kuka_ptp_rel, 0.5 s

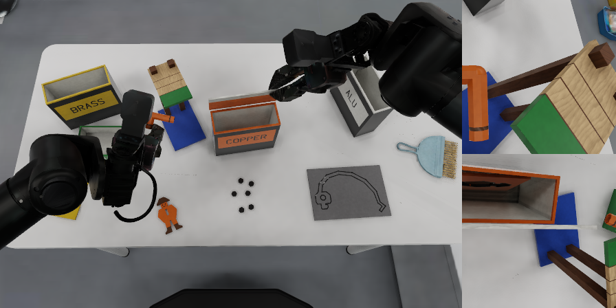R joints -77 -47 76 -96 -20 26 59, 539 -87 217, 14 53 -84, 95 16 26, 4. L joints -34 53 -46 -123 92 46 65, 490 192 140, 70 2 -71, -16 -97 -20, 15. Camera 145 8 848, 37 -1 -93, 0 -100 1

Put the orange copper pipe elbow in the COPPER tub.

R: GRIP(0.0)
L: PTP_REL {A1 10.81, A2 -20.06, A3 -12.94, A4 0.09, A5 -39.81, A6 -21.43, A7 11.15}
L: GRIP(0.6)
